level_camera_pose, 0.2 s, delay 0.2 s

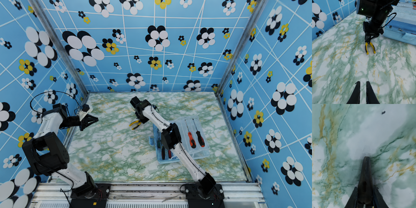R -103 883 574, -6 96 27, 63 25 -74, 23. L -365 707 458, 75 51 42, 50 -2 -87, 11. Camera 901, -1 77 63, 100 1 0
R474721394494596527563525426023 L409677364575551542550498413011

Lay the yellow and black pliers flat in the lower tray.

R479701389492596529572525435000 L409677364575552542550498413011
